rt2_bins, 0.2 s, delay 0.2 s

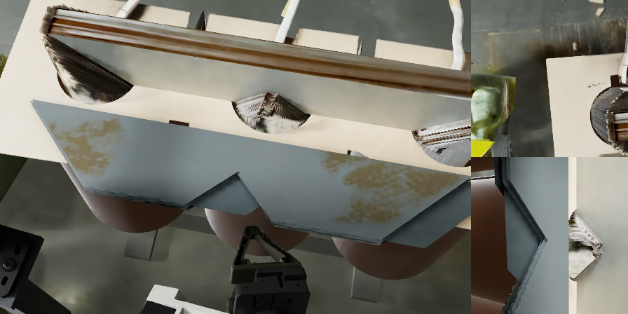R 62 -34 92, 79 39 -48, 51 4 86, 61. L 278 354 312, 47 0 -88, 1 -100 0, 93. Camera -96 -66 705, 39 11 -91, 28 -96 0

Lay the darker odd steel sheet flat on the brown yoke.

0 141 137 112 128 129 130 89 128 128 128 128 128 128 0
